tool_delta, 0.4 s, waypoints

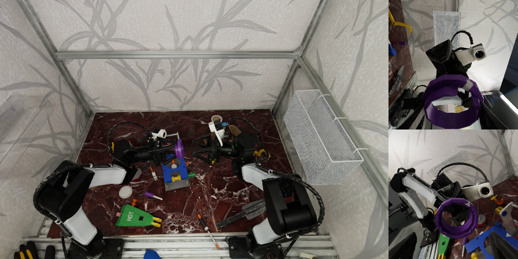R 4 621 417, -100 -5 5, 2 49 87, 93. L -73 635 417, 99 -14 8, -14 -99 4, 63. Camera 892, 0 78 63, 100 0 0

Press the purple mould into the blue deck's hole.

R500500500500500500501 L500512501497500506459
